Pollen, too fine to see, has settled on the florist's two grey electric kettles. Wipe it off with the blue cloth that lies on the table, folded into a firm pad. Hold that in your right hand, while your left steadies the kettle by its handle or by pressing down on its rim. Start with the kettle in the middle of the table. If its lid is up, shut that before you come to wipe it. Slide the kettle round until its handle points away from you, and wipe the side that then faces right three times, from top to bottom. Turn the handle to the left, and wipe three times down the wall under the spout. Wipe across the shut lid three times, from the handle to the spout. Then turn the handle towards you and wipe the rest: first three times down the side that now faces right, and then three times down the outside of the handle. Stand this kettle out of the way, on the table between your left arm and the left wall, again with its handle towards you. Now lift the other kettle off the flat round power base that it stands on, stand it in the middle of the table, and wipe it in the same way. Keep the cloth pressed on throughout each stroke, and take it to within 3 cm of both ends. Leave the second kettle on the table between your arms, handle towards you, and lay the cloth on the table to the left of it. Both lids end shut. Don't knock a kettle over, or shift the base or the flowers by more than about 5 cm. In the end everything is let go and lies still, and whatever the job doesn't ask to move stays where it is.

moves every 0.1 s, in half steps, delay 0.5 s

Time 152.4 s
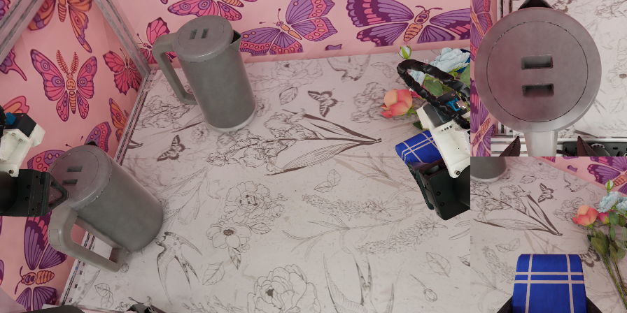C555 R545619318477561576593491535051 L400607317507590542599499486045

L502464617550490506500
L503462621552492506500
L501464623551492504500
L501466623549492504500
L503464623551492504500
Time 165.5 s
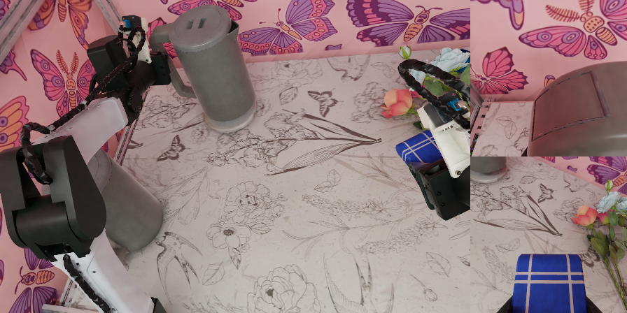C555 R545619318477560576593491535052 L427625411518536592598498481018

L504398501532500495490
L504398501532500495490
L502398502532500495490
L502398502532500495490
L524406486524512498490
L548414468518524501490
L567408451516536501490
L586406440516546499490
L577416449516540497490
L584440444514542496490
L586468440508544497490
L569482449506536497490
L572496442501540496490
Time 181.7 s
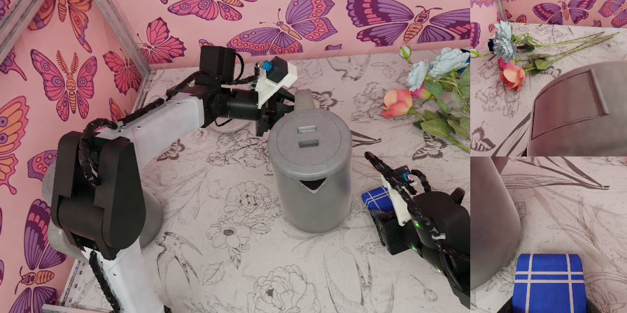C555 R536667321470560574594506533051 L506634361594535498498499400018

L490542516508494511490
L490542516508494511490
R504472501500500498490 L486536516504494510490
R509442505504500497490 L484530517501492508490
R510416511508502497490 L482524517499492506490
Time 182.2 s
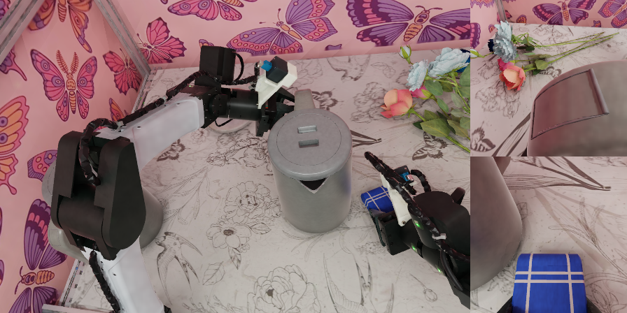C555 R535667321469560574594507533051 L506634361594535498498499400019

R504404512509502493490 L482524517499492506490
R505414503506502485490 L484524515499492506490
R508424497505504479490 L488524514499494506490
R507428493504506475490 L488524514499494506490
R503426493504506475490 L488524514499494506490
R504422497506508475490 L488524514499494506490
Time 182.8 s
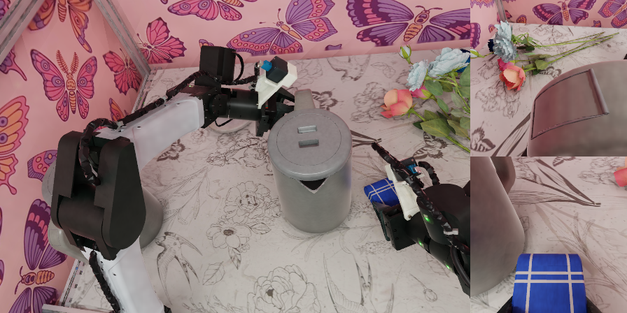C555 R536654322469555577594506534051 L506634361594535498498499400018

R500418500506508477490 L488524514499494506490
R496418499507508479490 L488524514499494506490
R492416499505508481490 L488524514499494506490
R475426498504506487490 L488524512499494506490
R459434498501502492490 L490524512501494506490
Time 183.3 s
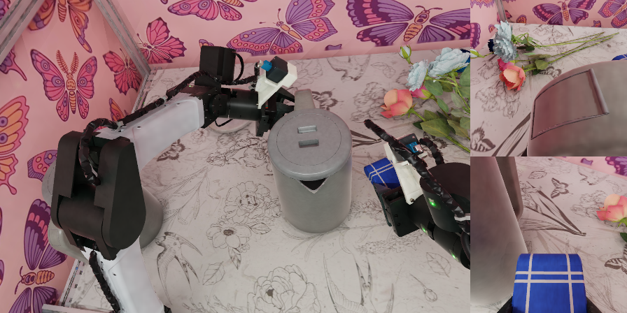C555 R535637322474553580594495534051 L506634361594535498498499400018

R466464501497502494490 L492522511501494506490
R459496498496496501490 L493522509501496506490
R436504494498486512490 L495520509501496506490
R438534494496484515490 L494520511501496506490
R444564493494482513490 L494522511501494506490
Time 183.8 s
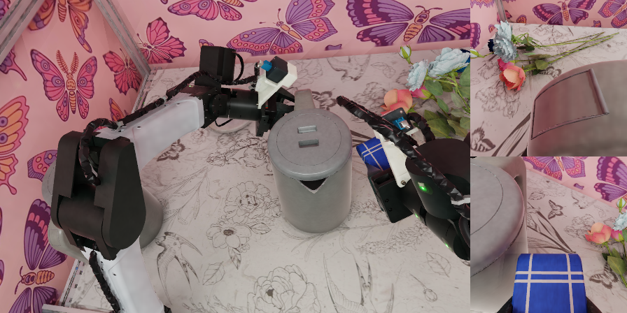C555 R531621321477551583593487533051 L506634361594535498498499400018

R446580492494480511490 L494522511501494506490
R448594490488478514490 L494522511501494506490
R450592492487478518490 L494522511501494506490
R450584494487478522490 L494522513501494506490
R450584494486480527490 L492522513501494506490
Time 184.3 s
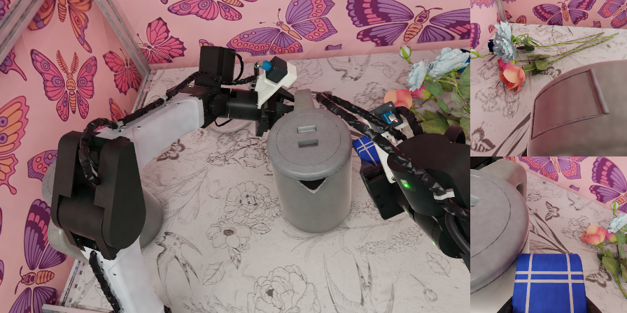C555 R529620321482552584594484530051 L506634361594535497498499400018

R453582497488480528490 L492522513501494506490
R453566497490482528490 L492522513501494506490
R453566497491482530490 L492522513501494506490
R455566499493484532490 L490522514501494508490
R456556501495484529490 L490522514501494506490
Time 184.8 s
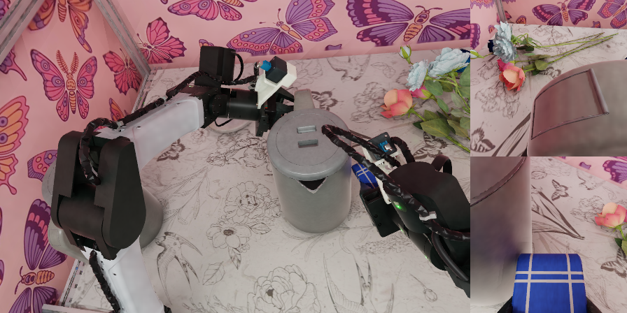C555 R530638321480557580594488533051 L506634361594534497497499400018

R456560501494484527490 L490522514501494508490
R458558505498486527490 L490522514501494508490
R458546505502486524490 L490522514501494508490
R458532503503486522490 L490522514501494508490
R459514507507488521490 L490522512501494508490
